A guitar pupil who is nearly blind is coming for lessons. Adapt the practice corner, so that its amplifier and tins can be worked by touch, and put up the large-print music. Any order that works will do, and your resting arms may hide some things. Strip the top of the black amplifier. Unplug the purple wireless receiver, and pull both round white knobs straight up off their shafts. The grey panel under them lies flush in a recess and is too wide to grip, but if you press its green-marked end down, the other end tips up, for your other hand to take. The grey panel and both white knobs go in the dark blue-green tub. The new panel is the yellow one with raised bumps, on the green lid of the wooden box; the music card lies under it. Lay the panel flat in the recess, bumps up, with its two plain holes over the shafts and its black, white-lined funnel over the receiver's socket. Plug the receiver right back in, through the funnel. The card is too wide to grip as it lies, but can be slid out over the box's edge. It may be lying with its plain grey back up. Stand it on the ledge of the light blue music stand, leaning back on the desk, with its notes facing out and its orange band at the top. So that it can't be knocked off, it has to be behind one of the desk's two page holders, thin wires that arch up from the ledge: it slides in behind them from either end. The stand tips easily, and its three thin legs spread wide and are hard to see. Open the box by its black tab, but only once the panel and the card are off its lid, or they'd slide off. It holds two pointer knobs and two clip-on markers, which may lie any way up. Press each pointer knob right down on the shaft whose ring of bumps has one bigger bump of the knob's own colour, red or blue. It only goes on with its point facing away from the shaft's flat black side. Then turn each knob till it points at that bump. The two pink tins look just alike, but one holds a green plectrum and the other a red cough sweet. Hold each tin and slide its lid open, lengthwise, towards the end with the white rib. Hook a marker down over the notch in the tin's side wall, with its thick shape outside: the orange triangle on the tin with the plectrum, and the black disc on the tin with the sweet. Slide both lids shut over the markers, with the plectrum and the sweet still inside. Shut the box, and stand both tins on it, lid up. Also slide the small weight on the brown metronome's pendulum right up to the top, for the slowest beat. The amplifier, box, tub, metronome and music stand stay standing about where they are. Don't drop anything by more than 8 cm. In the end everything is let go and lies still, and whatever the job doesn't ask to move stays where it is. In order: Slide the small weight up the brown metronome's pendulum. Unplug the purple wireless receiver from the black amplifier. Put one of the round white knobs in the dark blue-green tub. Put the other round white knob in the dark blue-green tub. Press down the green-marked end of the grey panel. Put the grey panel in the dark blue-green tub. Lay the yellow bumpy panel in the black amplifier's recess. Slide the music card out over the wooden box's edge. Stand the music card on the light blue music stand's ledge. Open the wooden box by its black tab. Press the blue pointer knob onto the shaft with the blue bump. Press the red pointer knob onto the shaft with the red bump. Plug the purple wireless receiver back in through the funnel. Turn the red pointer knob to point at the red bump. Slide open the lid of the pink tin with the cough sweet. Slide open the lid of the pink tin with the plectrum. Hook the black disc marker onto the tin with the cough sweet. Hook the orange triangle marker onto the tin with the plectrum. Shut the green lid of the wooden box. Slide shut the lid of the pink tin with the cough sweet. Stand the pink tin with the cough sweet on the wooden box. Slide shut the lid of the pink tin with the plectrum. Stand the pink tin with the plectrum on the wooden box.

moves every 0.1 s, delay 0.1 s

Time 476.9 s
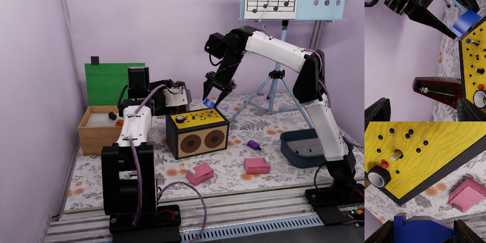C531 R524615479464593495585531458041 L494598463555522580522589460049

R509508525526492479500 L485513499471489483500
R510507525526492479500 L485514499472488482500
R510506525526492479500 L485515500472487482500
R511505524526492478500 L483514501472485482500
R509502526527491479500 L482513502473484483500
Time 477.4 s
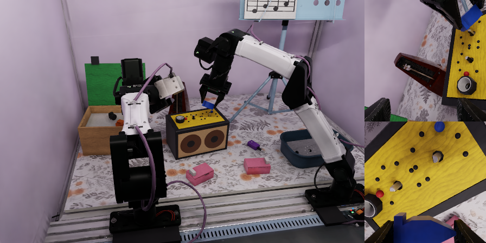C531 R524619485482597516594521473041 L488598465548534581543571445049

R508501527527491479500 L482513501474483483500
R508501527527491478500 L482514501474483483500
R507500529528492478500 L483514500475482483500
R505506526523493482500 L483513501476482484500
R504509522518495486500 L486513500478483485500
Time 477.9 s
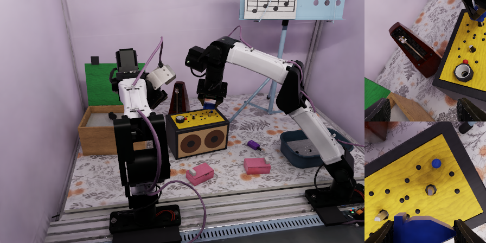C531 R525623490500593537599505487041 L481599468539546580564549441049

R505511518513497490500 L488512499481485487500
R503501515512498494500 L489512498482485488500
R502492513511499497500 L489511498483485488500
R501485511510499499500 L489510499484486489500
R503485509509499499500 L492509498487489491500
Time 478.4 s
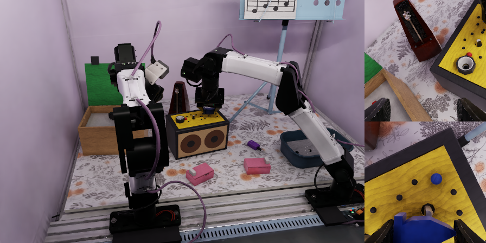C531 R525630493507590543600497491041 L476601470531555577578531446049

R504485508508499498500 L493509497488490491500
R504486508508500498500 L493509497488490491500
R504485507508500498500 L492507497488489491500
R503486505506500499500 L492506498488489491500
R502488503505500500500 L495507497489492493500
